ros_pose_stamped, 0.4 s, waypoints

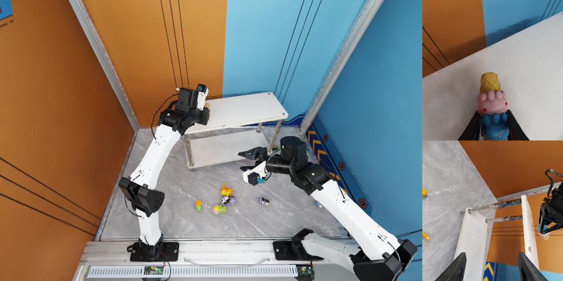R 248 -57 335, 37 86 -37, 46 17 87, 59. L 473 90 386, 77 -34 -54, -40 -91 0, 29. Camera -120 60 897, 64 0 -77, -1 -100 -1
right_pose: {position: {x: 0.2478, y: -0.0572, z: 0.3349}, orientation: {x: 0.310, y: 0.766, z: 0.563, w: 0.011}}
right_gripper: {position: 0.0592}
left_pose: {position: {x: 0.4731, y: 0.0902, z: 0.3856}, orientation: {x: 0.857, y: -0.182, z: 0.471, w: 0.097}}
left_gripper: {position: 0.0287}

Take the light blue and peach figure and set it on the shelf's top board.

right_gripper: {position: 0.0596}
left_pose: {position: {x: 0.4731, y: 0.0898, z: 0.3776}, orientation: {x: 0.858, y: -0.183, z: 0.470, w: 0.098}}
left_gripper: {position: 0.0231}
